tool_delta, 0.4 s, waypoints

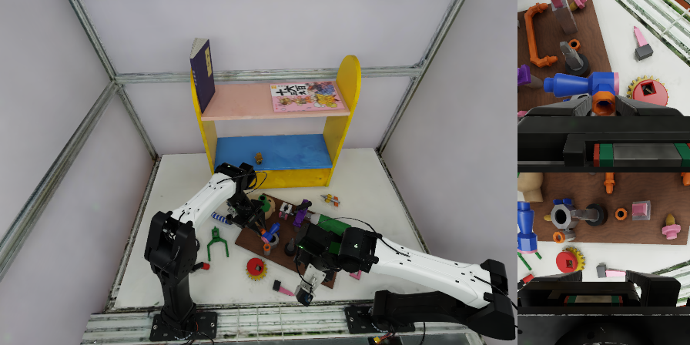R 127 719 250, -29 94 20, 83 35 -43, 55. L -4 717 360, 48 82 -31, -63 8 -77, 22. Camera 877, -1 76 65, 100 2 0

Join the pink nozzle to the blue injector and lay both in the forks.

R500614551465537470501 L500500500500500500489
